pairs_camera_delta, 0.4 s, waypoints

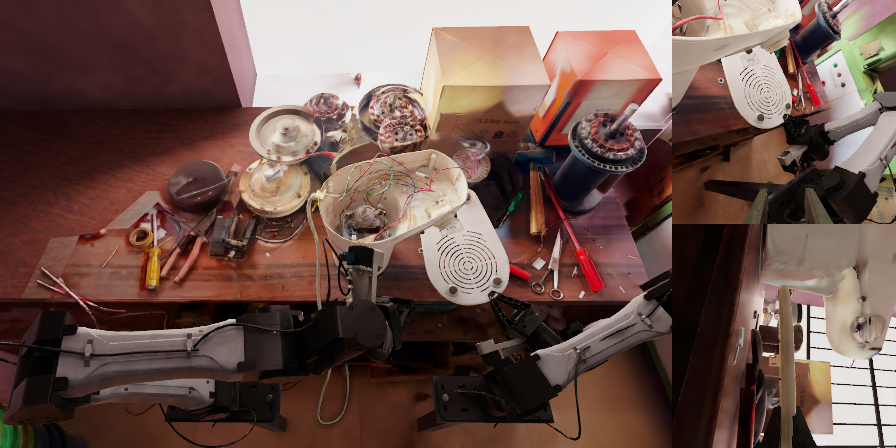R 327 152 845, -68 -67 31, -8 -35 -93, 8. L 105 129 644, 72 -18 67, 67 -7 -74, 27. Camera 858, -2 -50 -87

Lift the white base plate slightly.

R: position x=+20 y=+2 z=-1 rotation rx=+0.3 ry=-7.8 rz=-14.3 grip=-8 | L: rotation rx=+0.0 ry=-0.1 rz=-0.1 grip=-1
